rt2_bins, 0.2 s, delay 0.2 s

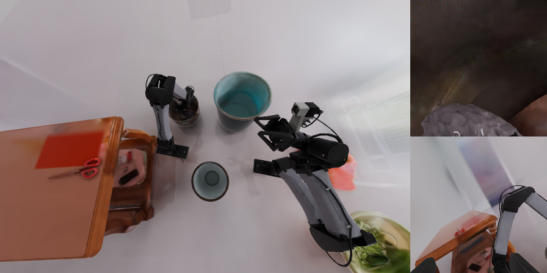R 85 -111 560, 7 94 32, 87 10 -48, 65. L 351 375 93, 7 51 -86, 81 -54 -25, 34. Camera -81 0 916, 27 15 -95, 20 -98 -10

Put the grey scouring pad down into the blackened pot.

0 128 128 128 128 128 128 74 125 128 125 128 130 127 255
